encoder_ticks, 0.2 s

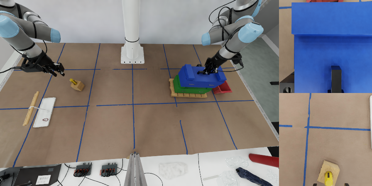R joints 65 -89 124 -99 127 33, 448 -502 256, 5 2 -100, 4 -100 -2, 48. L joints -69 -93 -121 -77 -132 -116, 452 539 266, 0 0 -100, 100 -7 0, 15. Camera 856 -3 807, -42 7 -91, 6 100 5
2792,1037,3464,925,3499,2426,48,1264,991,668,1175,544,727,15

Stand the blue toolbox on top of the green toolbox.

2792,1037,3464,925,3499,2426,48,1263,990,666,1177,544,728,40
